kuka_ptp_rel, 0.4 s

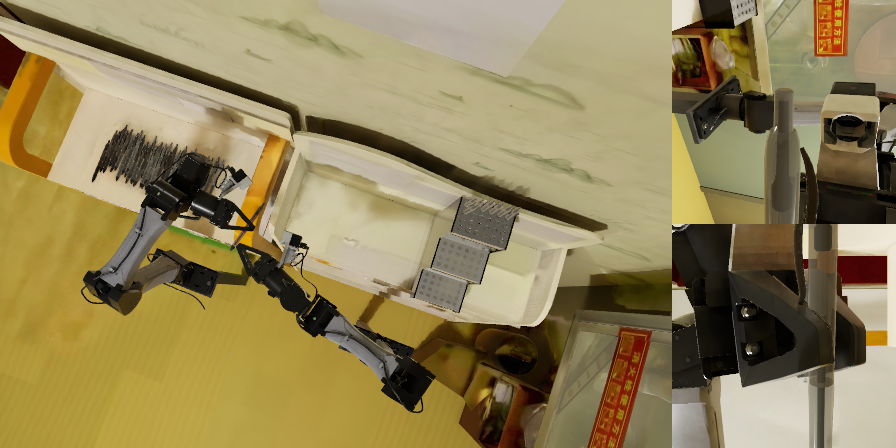R joints 75 72 50 23 8 90, 128 99 339, 38 92 0, 0 1 -100, 45. L joints -11 69 72 -71 72 -18, 183 113 320, -7 -95 -30, -9 -29 95, 10. Camera 112 -140 1508, 13 5 -99, 36 -93 0

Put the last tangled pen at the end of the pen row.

R: PTP_REL {A1 2.24, A2 -13.74, A3 -7.19, A4 -6.10, A5 2.18, A6 0.05}
R: GRIP(45.3)
L: PTP_REL {A1 12.38, A2 -2.02, A3 2.03, A4 -6.56, A5 -10.41, A6 32.08}
L: GRIP(2.7)
